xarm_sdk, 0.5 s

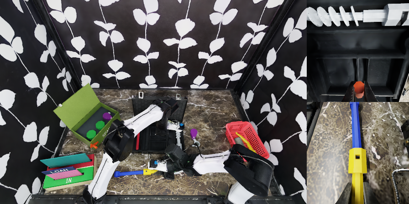R 148 29 20, -2 71 -70, 100 3 1, 16. L 340 -6 73, 3 -6 -100, -100 3 -3, 13. Camera -114 51 893, 64 -1 -77, 0 -100 1
right.set_servo_cartesian([148.4, 29.0, 20.0, 179.3, -45.5, 92.2])
right.set_gripper_position(148)
left.set_servo_cartesian([340.3, -6.4, 73.5, -178.4, -3.7, -91.8])
left.set_gripper_position(126)

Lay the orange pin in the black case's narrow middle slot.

right.set_servo_cartesian([148.6, 29.1, 20.1, 179.3, -45.6, 92.2])
right.set_gripper_position(0)
left.set_servo_cartesian([336.0, 1.4, 51.4, -179.7, 0.5, -91.8])
left.set_gripper_position(0)
